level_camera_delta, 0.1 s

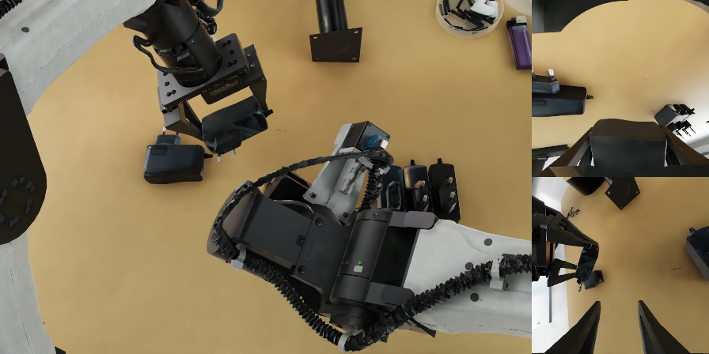R -31 583 223, -22 71 67, 76 55 -34, 47. L -102 613 336, 29 93 -24, 93 -21 32, 78. Camera 701, -9 92 39, 100 10 0

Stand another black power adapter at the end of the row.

R483487514519513522501 L523505503496477490496
